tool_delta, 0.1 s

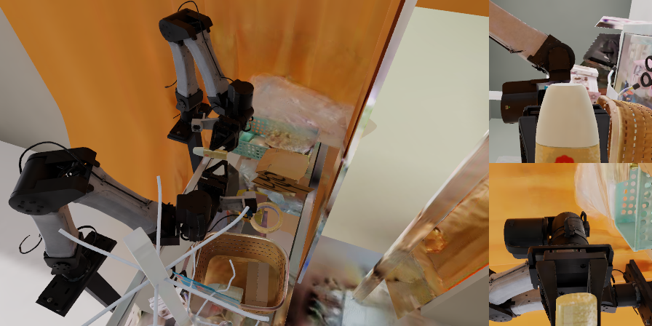R -54 638 503, 31 5 95, -8 100 -3, 59. L -83 632 571, -46 2 -89, -6 100 6, 32. Camera 820, 0 77 64, 100 0 0

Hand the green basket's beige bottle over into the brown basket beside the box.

R489483500505494494501 L496488499502498507488
